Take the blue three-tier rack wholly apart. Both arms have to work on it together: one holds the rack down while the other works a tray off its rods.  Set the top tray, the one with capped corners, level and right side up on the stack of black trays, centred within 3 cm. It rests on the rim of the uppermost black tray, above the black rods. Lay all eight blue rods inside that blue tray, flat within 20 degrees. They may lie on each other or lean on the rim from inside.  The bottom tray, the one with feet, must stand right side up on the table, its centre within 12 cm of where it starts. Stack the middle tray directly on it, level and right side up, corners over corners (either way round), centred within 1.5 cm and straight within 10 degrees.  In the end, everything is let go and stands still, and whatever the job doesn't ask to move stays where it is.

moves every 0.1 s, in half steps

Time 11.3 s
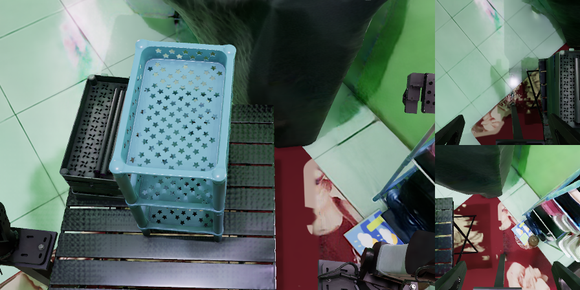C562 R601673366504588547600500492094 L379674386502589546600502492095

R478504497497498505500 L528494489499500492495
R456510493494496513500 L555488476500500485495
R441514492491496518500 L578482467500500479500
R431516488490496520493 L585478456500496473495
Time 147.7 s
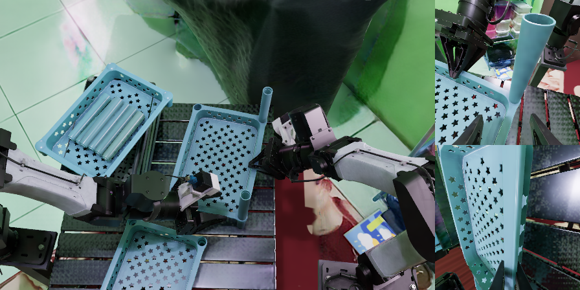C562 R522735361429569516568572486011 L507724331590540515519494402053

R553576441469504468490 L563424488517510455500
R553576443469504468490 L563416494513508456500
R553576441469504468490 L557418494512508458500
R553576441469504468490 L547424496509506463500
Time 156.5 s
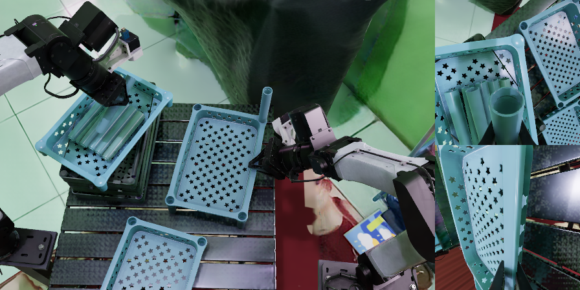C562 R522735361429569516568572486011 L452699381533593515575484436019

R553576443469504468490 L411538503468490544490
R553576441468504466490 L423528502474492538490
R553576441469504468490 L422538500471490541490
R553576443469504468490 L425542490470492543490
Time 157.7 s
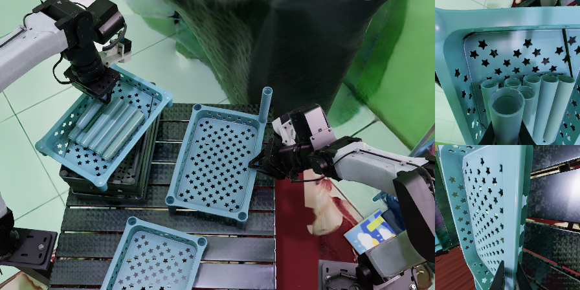C562 R522735361429569516568572486011 L438712389503600498585496448019

R553576443468504466490 L474536471484496522490
R553576441468504466490 L476538470482496523490
R553576443469504468490 L476532470483496520490
R553576443469504468490 L478524469485496518490
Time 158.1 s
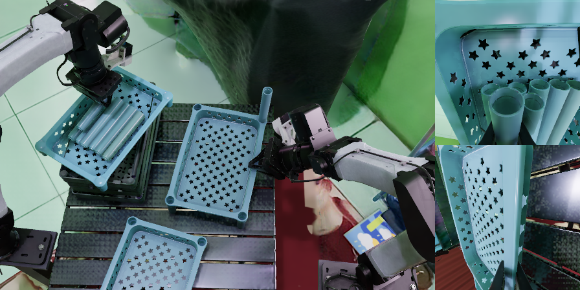C562 R522735361429569516568572486011 L437715389501600496586497449019

R553576443468504466490 L478518469487498517490
R553576441468504466490 L478516469488498514490
R553576441469504468490 L478516469488498514490
R553576443469504468490 L480516469486498515490
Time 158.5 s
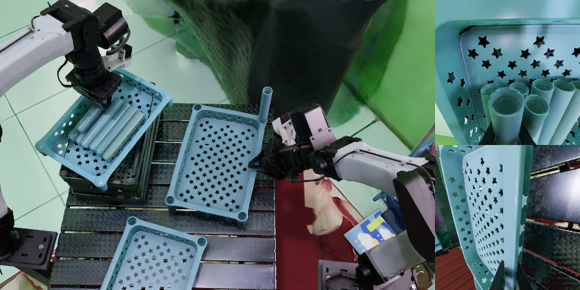C562 R522735361429569516568572486011 L437716388499600494586498450019

R553576443469504468490 L481510473490500514490
R553576443468504466490 L486506477491500511490
R553576443469504468490 L491506484492500509490
R553576441469504468490 L492506488494500506490
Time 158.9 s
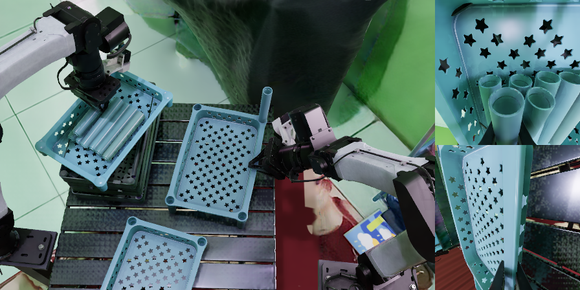C562 R522735361429569516568572486011 L435716386495600492586500450019

R553576441469504468490 L494506494
R553576443469504468490 L497506497
R553576443468504466490 L497506499
R553576441468504466490 L497504499
R553576443469504468490 L499502498498500501514
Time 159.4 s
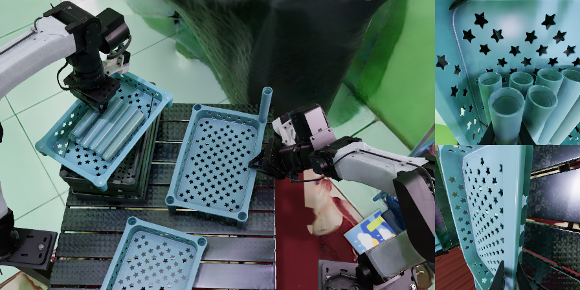C562 R522735361429569516568572486011 L435716385494599491587500450019

R553576443469504468490 L499500498498500501511
R553576443469504468490 L504458499512500492509
R553576441468504466490 L511414503526500483500
R553576441469504468490 L540406506535504472500
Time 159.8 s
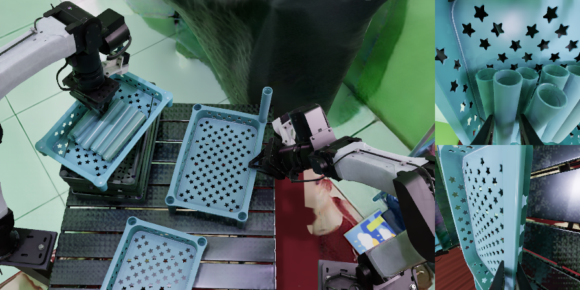C562 R522735361429569516568572486011 L435714384493599492586502449030

R553576443469504468490 L571398511544508461500
R553576443469504468490 L570414515540508462500
R553576441468504466490 L583432522540508460505
R553576441468504466490 L592442525539508458505
